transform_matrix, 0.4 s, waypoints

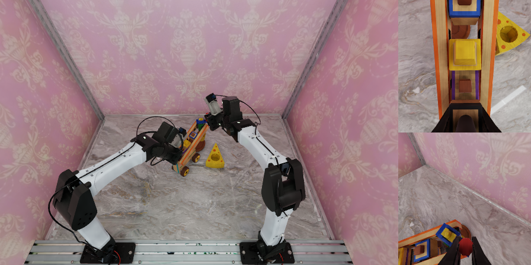R 505 -89 250, 70 53 -48, 62 -79 2, 14. L 353 49 158, 42 -28 -86, -57 -82 -1, 31. Camera -114 -57 872, 64 1 -77, 0 -100 -1
right matrix: 0.366 0.615 0.698 0.505 0.307 -0.788 0.534 -0.089 0.878 0.019 -0.478 0.250; gripper: 0.014
left matrix: 0.708 -0.571 0.417 0.353 -0.497 -0.821 -0.281 0.049 0.503 -0.008 -0.864 0.158; gripper: 0.031

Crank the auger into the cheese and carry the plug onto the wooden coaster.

right matrix: 0.394 0.635 0.664 0.516 0.323 -0.772 0.547 -0.070 0.861 -0.001 -0.509 0.224; gripper: 0.000
left matrix: 0.795 -0.440 0.417 0.343 -0.391 -0.898 -0.203 0.055 0.464 -0.002 -0.886 0.151; gripper: 0.025
